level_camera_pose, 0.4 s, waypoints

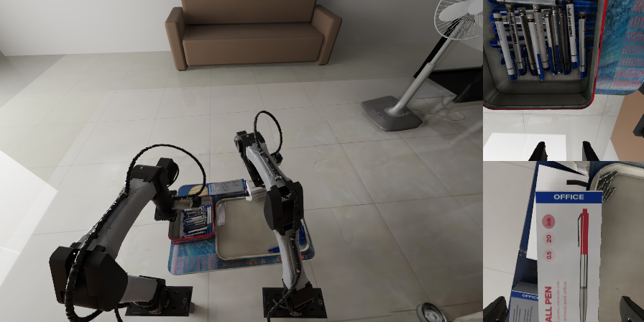R 85 680 482, 31 94 12, 32 2 -95, 89. L -247 662 297, 0 100 -1, 16 -1 -99, 30. Camera 824, 0 76 64, 100 -1 0
R521670371531594512532502405089 L438666324500600499516499401030

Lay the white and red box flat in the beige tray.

R526682371532594509531498405088 L438666324500600499516499401031
